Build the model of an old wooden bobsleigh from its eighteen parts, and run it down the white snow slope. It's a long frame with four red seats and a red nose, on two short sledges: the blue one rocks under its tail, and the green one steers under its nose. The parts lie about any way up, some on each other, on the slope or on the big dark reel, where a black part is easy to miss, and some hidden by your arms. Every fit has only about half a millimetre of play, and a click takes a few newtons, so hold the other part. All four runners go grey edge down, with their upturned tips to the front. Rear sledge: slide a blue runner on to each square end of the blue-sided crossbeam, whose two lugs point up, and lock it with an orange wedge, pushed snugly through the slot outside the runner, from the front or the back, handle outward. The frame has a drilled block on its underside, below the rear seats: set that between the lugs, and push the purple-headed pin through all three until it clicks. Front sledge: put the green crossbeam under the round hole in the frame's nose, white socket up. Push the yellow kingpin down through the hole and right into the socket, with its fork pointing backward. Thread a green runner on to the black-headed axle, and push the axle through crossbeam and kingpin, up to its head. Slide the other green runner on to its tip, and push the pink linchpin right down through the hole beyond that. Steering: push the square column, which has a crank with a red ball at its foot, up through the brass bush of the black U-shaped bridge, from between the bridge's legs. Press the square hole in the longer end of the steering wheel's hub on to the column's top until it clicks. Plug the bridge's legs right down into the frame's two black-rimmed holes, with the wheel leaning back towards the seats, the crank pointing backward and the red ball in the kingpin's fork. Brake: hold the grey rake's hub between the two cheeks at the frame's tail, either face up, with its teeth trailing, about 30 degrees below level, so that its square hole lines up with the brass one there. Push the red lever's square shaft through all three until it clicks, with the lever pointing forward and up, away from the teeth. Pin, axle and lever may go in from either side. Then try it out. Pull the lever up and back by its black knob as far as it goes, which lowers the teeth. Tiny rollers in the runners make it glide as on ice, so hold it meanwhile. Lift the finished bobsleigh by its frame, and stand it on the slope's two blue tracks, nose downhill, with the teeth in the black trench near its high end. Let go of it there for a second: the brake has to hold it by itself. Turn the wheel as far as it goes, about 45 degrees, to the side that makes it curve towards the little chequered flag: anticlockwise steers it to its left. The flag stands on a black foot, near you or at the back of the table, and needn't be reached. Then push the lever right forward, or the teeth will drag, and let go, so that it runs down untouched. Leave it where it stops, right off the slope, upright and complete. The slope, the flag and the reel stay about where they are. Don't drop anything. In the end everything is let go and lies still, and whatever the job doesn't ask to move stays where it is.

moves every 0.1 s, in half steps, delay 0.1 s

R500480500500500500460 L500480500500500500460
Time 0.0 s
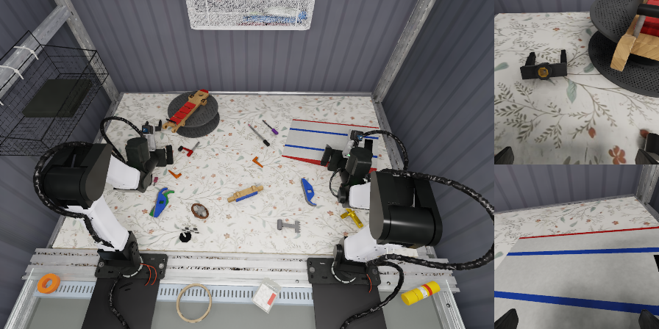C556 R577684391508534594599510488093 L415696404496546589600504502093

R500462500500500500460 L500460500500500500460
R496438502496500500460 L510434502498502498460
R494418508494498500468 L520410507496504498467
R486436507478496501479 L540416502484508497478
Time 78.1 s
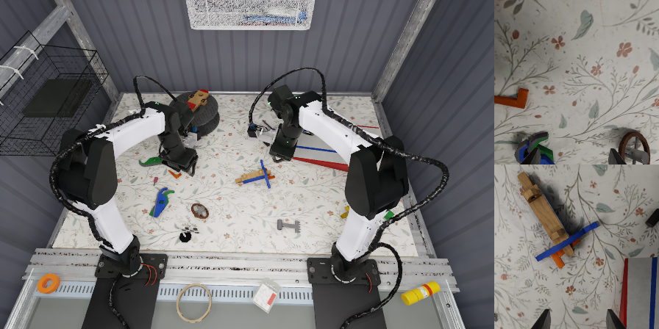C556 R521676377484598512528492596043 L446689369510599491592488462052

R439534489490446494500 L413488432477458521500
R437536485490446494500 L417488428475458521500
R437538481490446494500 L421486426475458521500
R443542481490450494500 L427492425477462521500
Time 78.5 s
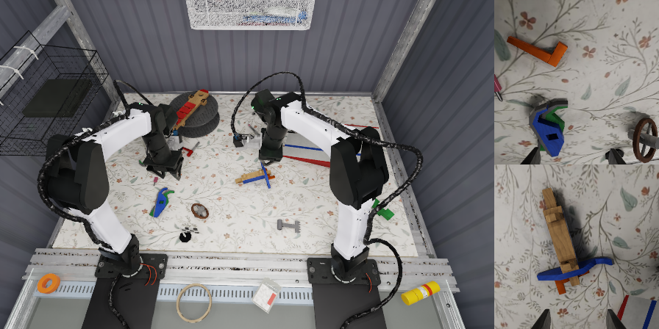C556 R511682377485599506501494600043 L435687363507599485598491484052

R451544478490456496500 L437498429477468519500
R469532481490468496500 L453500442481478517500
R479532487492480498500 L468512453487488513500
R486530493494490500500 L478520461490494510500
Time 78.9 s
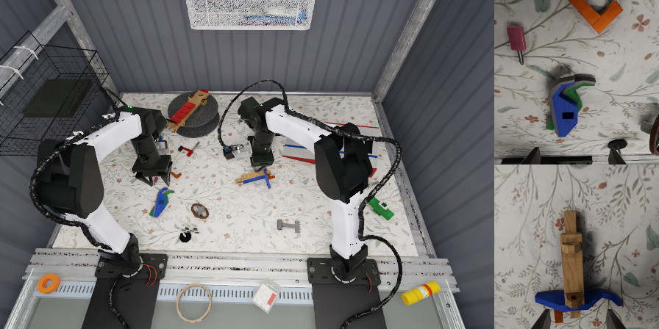C556 R505688375487599500482498598043 L428687357504598478600495500052

R488532493496494500500 L482524467492498508500
R489536488494496500500 L485522477496500508500
R493540484492496498500 L485520483498500508500
R495534482492496498500 L485514483496500508500
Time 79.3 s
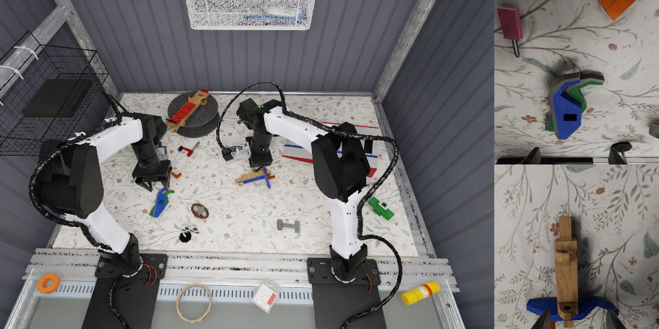C556 R503690376486599501479496598043 L427691354504597476600496501052

R495534482492496498500 L485512481496500508500
R495534482492498498500 L485514481496500506500
R495536482492498498500 L485518477494500508500
R495536482490498498500 L485518477494502508500
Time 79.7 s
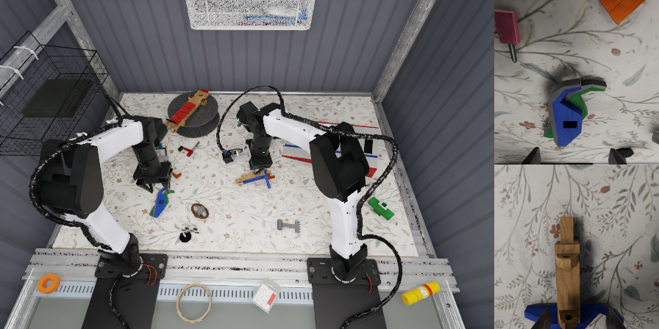C556 R503692376486599501479496598043 L427693354504597477600497502052

R497530482490498498500 L487512479494502506500
R497524482490498498500 L485508481494502506500
R497520480490498498500 L485506481494502506500
R499520480490498498500 L487504479494502508500
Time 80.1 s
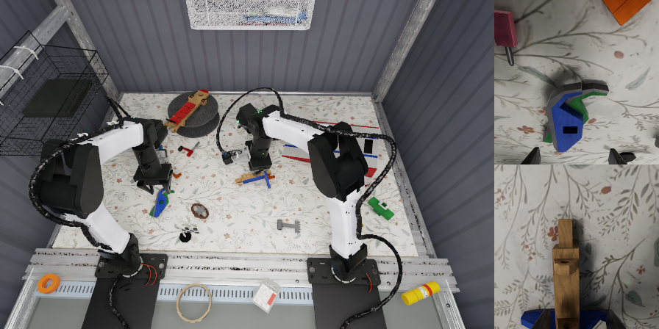C556 R503694376486599501479496598043 L427694354504597477600496502052

R499520480490498496500 L487504477492502508500
R499518482492498496500 L485504477492502508500
R499512488 L487502481494500506500
R502504492 L491498484494500504500
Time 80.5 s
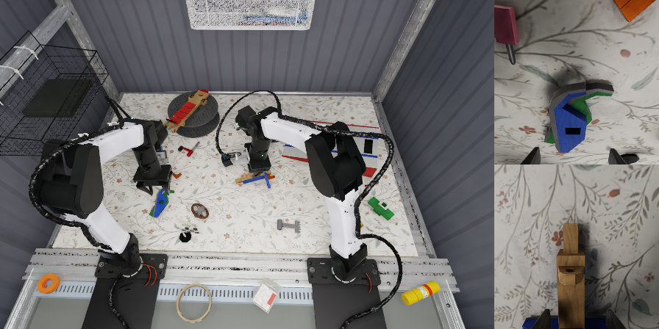C556 R502696375486599498478499598043 L427695353502597476600498502052

R502500496 L495496488
L496496492
L498496496
hold
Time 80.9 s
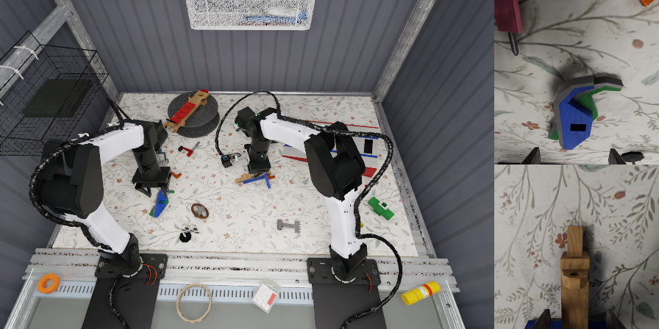C556 R502697374486599498478499597043 L426695352500597474600500501052

hold
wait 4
R504508500498502500500 L500510500
R508518502496502500500 L500520498502500500500
R508518502 L500520498
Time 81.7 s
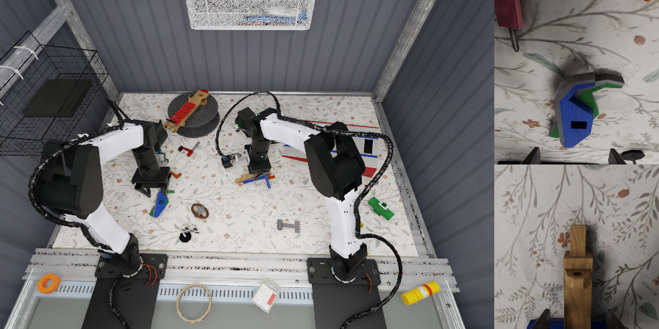C556 R503697373487599497478500597043 L425695351500596473600500501052

R504514506 L500516504
R500508508 L502508510506500500500
R496512508 L502514508
R492516508 L502518504
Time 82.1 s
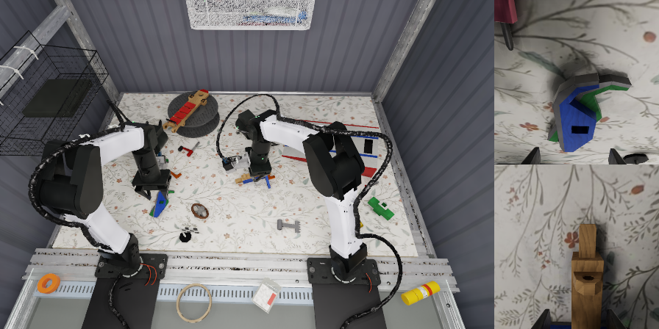C556 R503699372488599495478502597043 L425697350500596473600500501052

R494516508 L500518504
R494518510 L500518506
R494518510 L500520506
R494518510 L502520506
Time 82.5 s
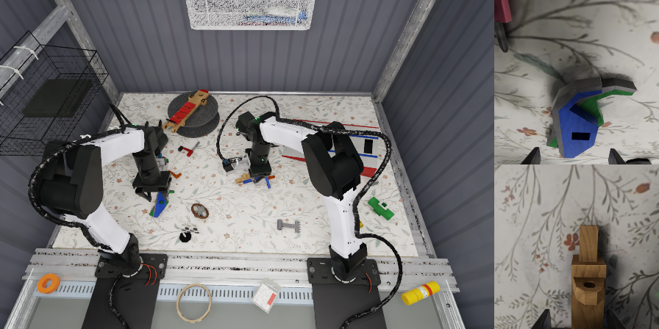C556 R503701372488599494478503597043 L425699349500596473600500501052

R492520510 L502522504
R492520510 L502522506
R492516510 L500520504
R492510508 L500516506
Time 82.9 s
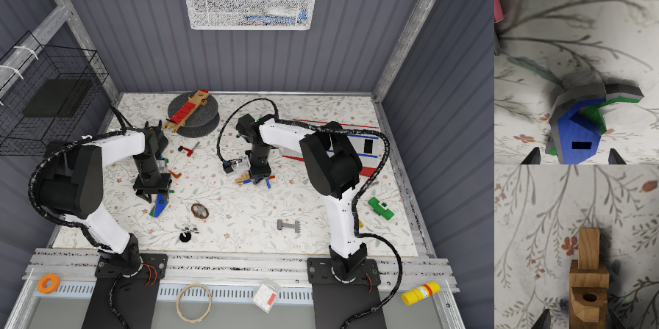C556 R503703372488599494478503597043 L425701349500597474600500501052

R492506508 L500512508
R492506508 L502512506
R494506506 L502510506
R494506506 L500510504
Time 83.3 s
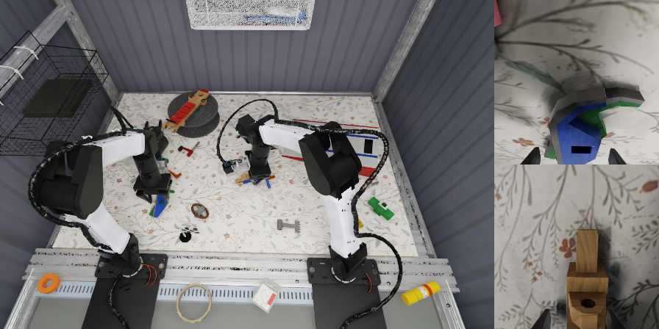C556 R503704373487599495478502597043 L425701349501597475600500501052

R496504504 L500510504
R496502504 L500508500
L500506500
hold
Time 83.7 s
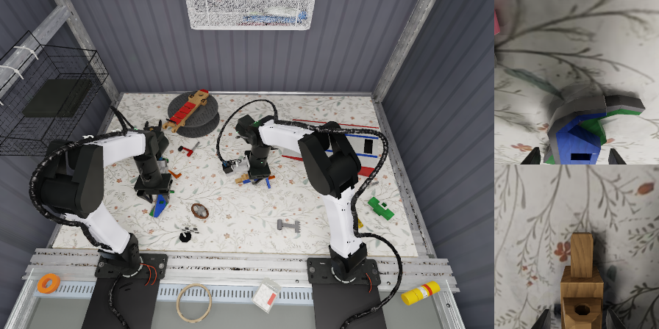C556 R503704373487599495478502598043 L425702350501597475600500502052

hold
hold
hold
R500500500500500500460 L500500498500500500460
R500500502500500500460 L500500500500500500460
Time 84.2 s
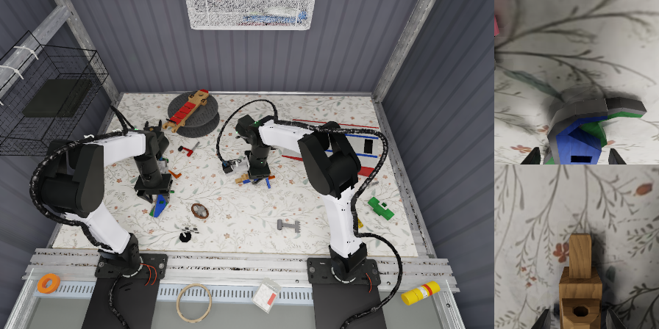C556 R502704373486599496479501598032 L425703350500597475600500502043

R500500500500500500479 L500500500500500500466
R500500500500500500479 L500500500500500500468
R500498500500500500479 L500500500500500500468
L500498500500500500468
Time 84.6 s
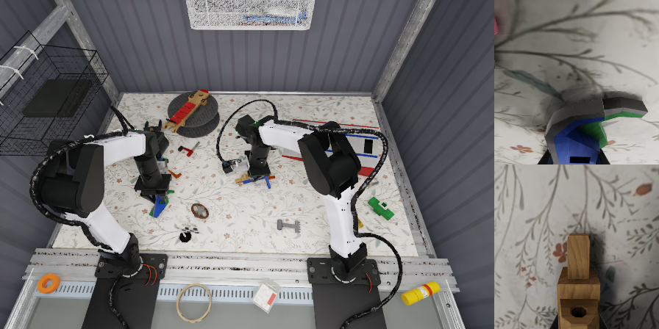C556 R502704373486599495479501598022 L425703350500597475600500502032

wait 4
R500482500 L500482500
R500466500 L500464500
R502454508502504508490 L523454517506500490490
R501444516505506518490 L548446540511500479490
R501450516507506518490 L546456536511500479490
R501444520509508522490 L558460537513500473490
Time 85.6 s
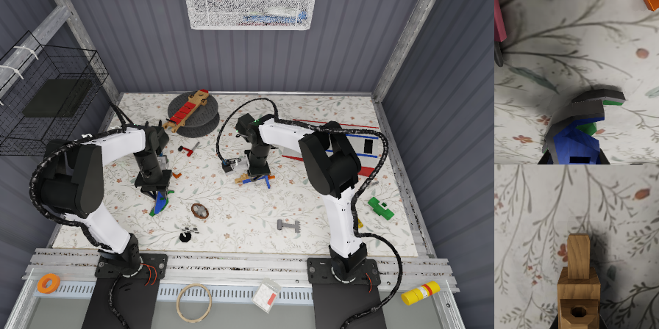C556 R502703373484599494479503598022 L427698353503597477600497502032

R501442522513508525490 L566462537511500469490
R499446522513510529490 L576458547514500465490
R499444524513510531490 L584452552516502461490
R495442526516510533490 L586452552514504459490
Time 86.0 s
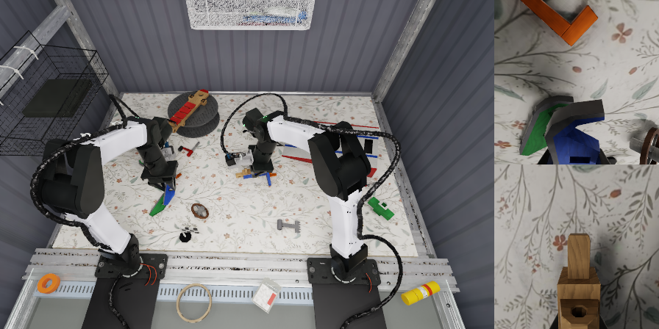C556 R503698374475597496483500599022 L435694358514597483599486501033

R493442528518508533490 L588454552514504459490
R495438526518508533490 L590450552514506457490
R493436528520508535490 L592446550516506457490
R495436528520506535490 L590442550516506457490
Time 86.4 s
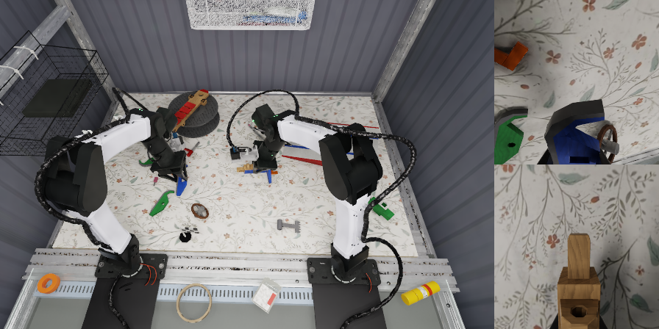C556 R504695376465594500487496599022 L444689363527595486596473498033

R495436526520506535490 L594436550516508455490
R495436526522506535490 L594434548516510453490
R495436526522504533490 L592434544516510455490
R497434526524504533490 L592430538516512453490
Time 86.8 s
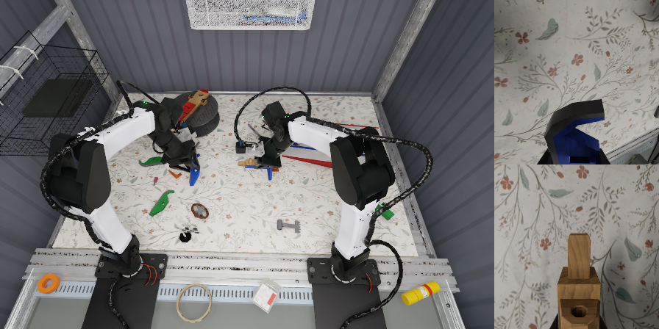C556 R504690378454588505492490599022 L455683369541591490591458494033

R497432528524504535490 L596426538516512451490
R499438524524504533490 L588428536516512453490
R499438524526502535490 L592426534518516451490
R501440522528502535490 L596422532518518449490
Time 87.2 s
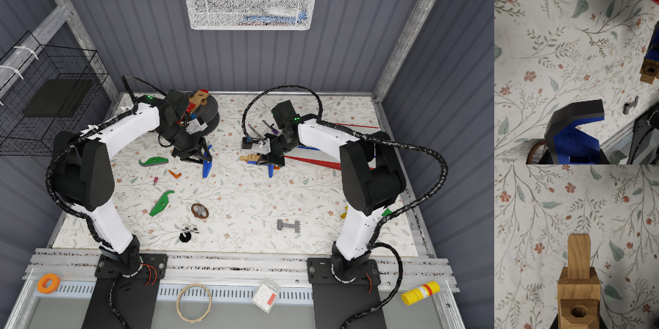C556 R506686379443581512497484599022 L467676373557582492581443488033

R499442522525502531490 L585430528518516453490
R499444522527500531490 L585434524516516453490
R497448522527500531490 L579440522516516455490
R501454520525500527490 L573444523516516459490
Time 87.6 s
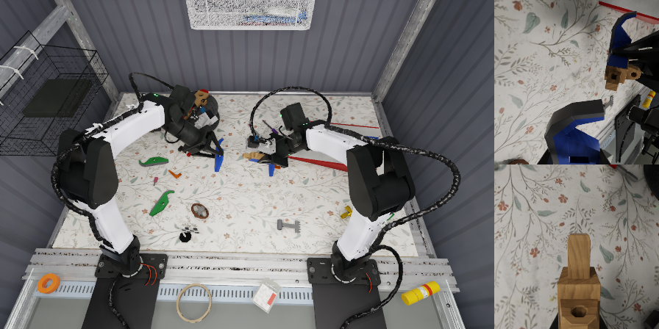C556 R507684380435574517501479598022 L477671375568573491570432481033

R499454520523500523490 L569452523516514465490
R495450520523500519490 L561456521515512469490
R495450518521500517490 L557462521515510473490
R497452516521500515490 L551464520515508475490
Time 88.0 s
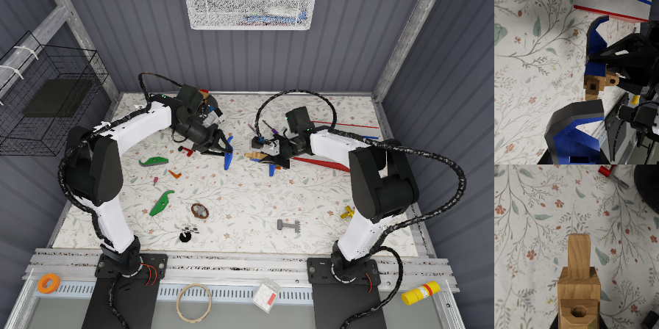C556 R507684380430569519503475597022 L484670376574567489564426478033

R499456516519500513490 L545462520515508477490
R499458514517500511490 L543464518513506477490
R499464512514500509490 L541468518511506479490
R498478508510500506490 L541470518511506481490
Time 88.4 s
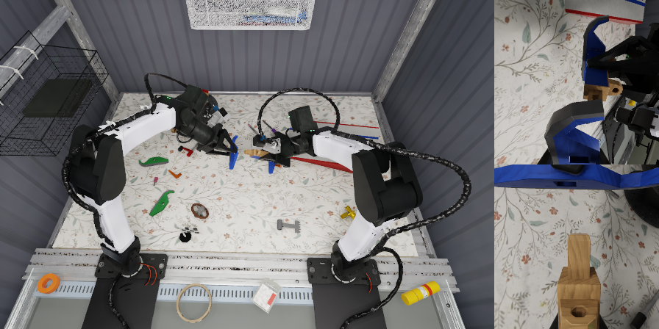C556 R507680382427565523504470595022 L487670377575565489561425476033

R498492504 L537470514511506481490
L531466515513506481490
R502504500 L527462515513506481490
R502504500 L525464515513506481490
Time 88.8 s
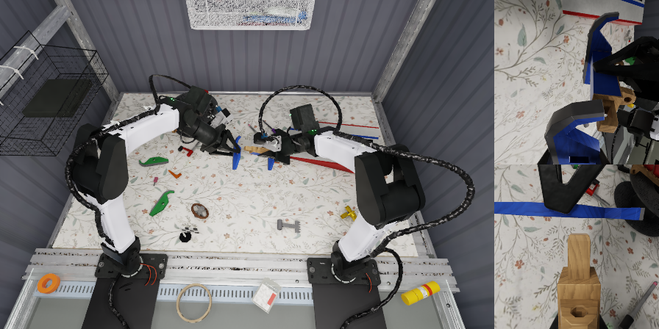C556 R507678382426562525504467594022 L490671377576564489561424477033

R502504500 L523464513511506483490
R502504500 L523466511511506483490
L518468509509506486490
L514476507508504490490
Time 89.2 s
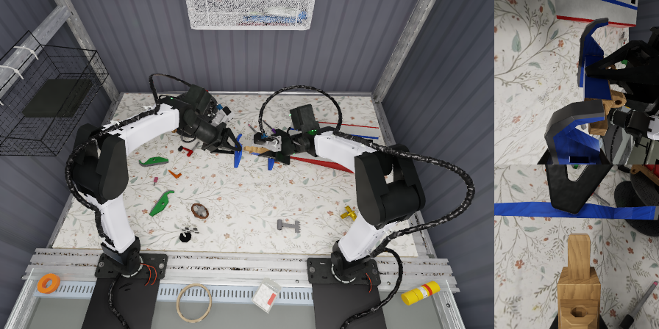C556 R507678382426562525504467594022 L491670378577562490559423475033

L508484506506504494490
L504492502
hold
hold
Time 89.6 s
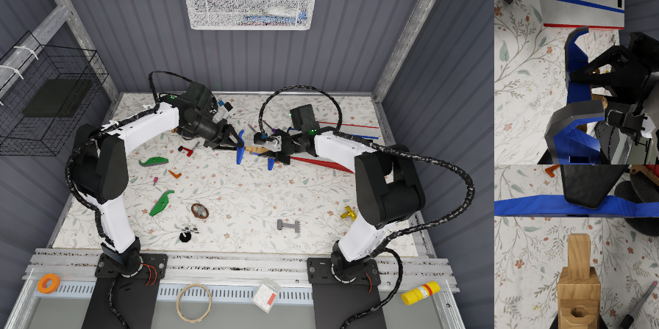C556 R507678382426562525504467594022 L493666379580559490554421472033

L498504500
L498504500
L498504500
hold
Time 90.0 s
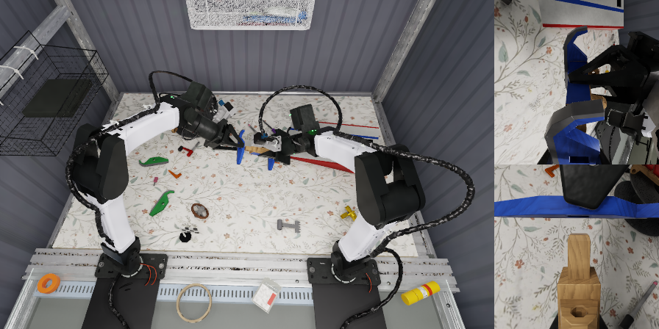C556 R507678382426562525504467594022 L493666379580559490554421471033

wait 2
L500502500500498504490
L502500502
L504502502
L504506502500498506490
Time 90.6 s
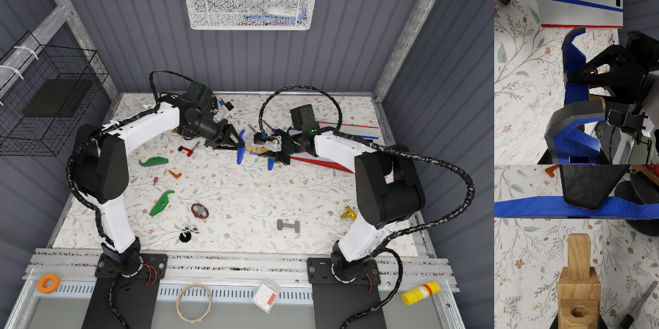C556 R507678382426562525504467594022 L493666379580559490554421470033

L504512502498496506490
L504512504498496506490
L500510506498496506490
L498508506498494504490
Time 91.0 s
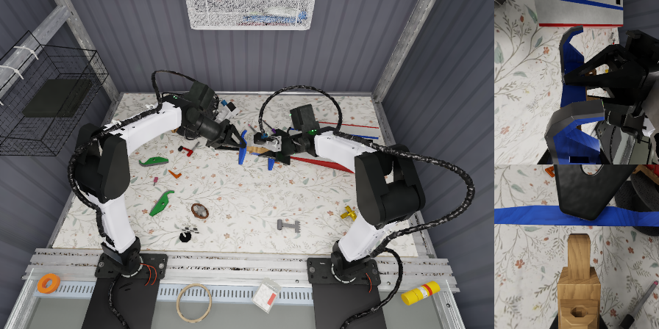C556 R507678382426562525504467594022 L494666379580559489554421469033

L498506506498494504490
L496506504498494504490
L496506504500496504490
L496506504
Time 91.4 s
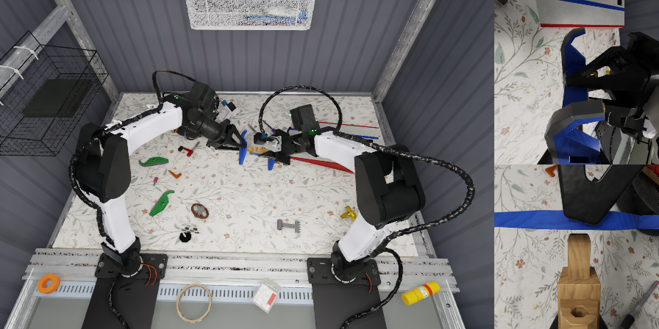C556 R507678382426562525504467594022 L495667379580559489554422470033

L498504502
hold
hold
hold
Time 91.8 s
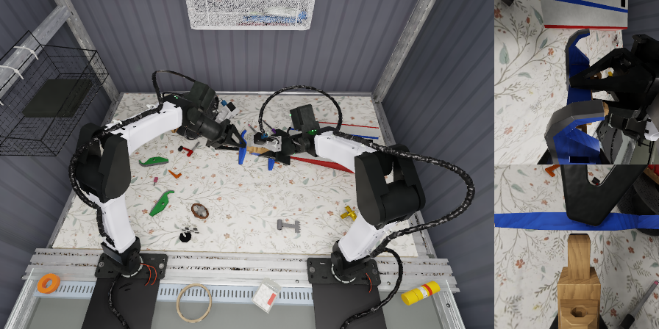C556 R507678382426562525504467594022 L494667379579561491556422471033

hold
hold
hold
hold
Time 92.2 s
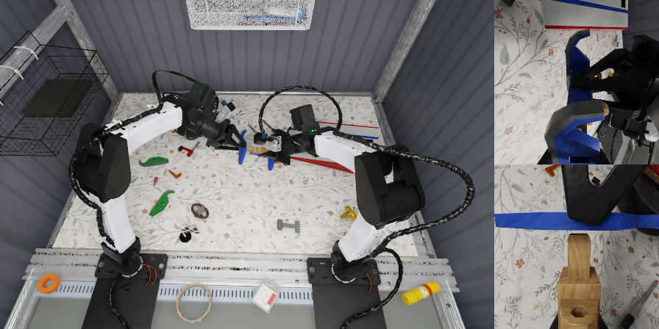C556 R507678382426562525504467594022 L494667380579561491556423471033

hold
hold
hold
hold
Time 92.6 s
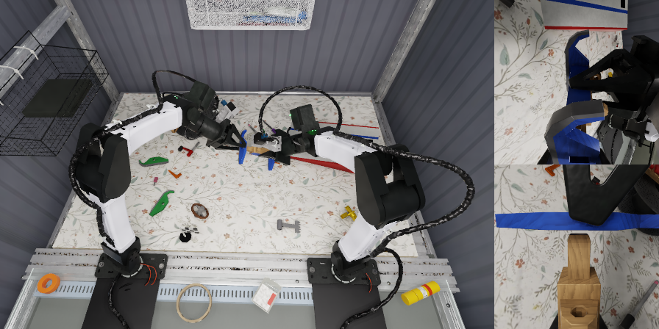C556 R507678382426562525504467594022 L494667380579561491556423471033

L498502496
L498504496
L498502496
hold
